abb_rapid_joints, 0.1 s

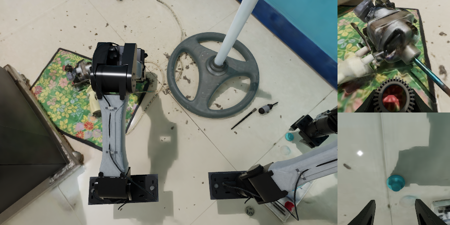R joints -60 131 62 -22 0 -5, 168 -473 55, -1 1 -100, -81 -58 0, 58. L joints -4 156 82 1 -54 -67, 450 290 30, 24 80 -56, 96 -29 -1, 46. Camera 52 53 846, 27 -2 -96, -4 -100 1
T_ROB_R: MoveAbsJ [-59.7,130.9,62.1,-22.1,0.2,-5.1], vmax, fine, tool0;
T_ROB_R: g_MoveTo 57.8;
T_ROB_L: MoveAbsJ [-4.3,155.6,82.3,1.4,-54.2,-67.2], vmax, fine, tool0;
T_ROB_L: g_MoveTo 46.3;

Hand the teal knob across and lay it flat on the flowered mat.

T_ROB_R: g_MoveTo 58.1;
T_ROB_L: MoveAbsJ [-5.0,153.9,81.4,-0.5,-54.8,-68.3], vmax, fine, tool0;
T_ROB_L: g_MoveTo 39.8;
